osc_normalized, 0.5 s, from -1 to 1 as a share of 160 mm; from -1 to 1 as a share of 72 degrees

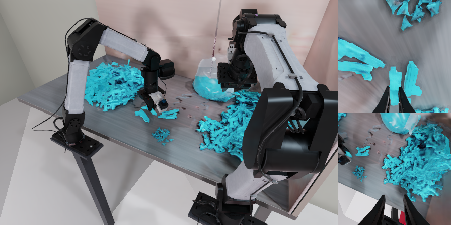R 257 -190 269, 44 21 -87, 42 -91 0, 34. L 295 143 43, -3 2 -100, -89 46 3, 16. Camera -314 -297 602, 68 39 -62, 50 -87 0

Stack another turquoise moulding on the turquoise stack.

[0.000, 0.000, 0.000, 0.000, 0.000, 0.000, 0.28, -0.001, 0.000, -0.002, 0.001, 0.001, 0.003, 0.81]
